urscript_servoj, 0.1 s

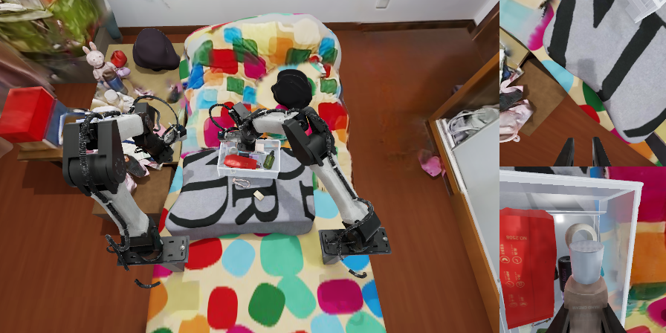R joints 38 148 108 -33 1 -47, 429 22 84, 25 17 -95, 97 -11 23, 25. L joints 3 104 59 -39 10 53, 326 300 174, 12 -16 -98, -77 -64 1, 16. Camera -174 21 996, 48 -2 -88, -4 -100 0
servoj([0.6679, 2.5882, 1.8936, -0.5763, 0.0215, -0.8172]) # right
rq_move(186) # right
servoj([0.0508, 1.8072, 1.0289, -0.6821, 0.1666, 0.9211]) # left
rq_move(211) # left

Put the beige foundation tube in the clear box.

servoj([0.6603, 2.6047, 1.8807, -0.5448, 0.0150, -0.8088]) # right
rq_move(215) # right
rq_move(210) # left
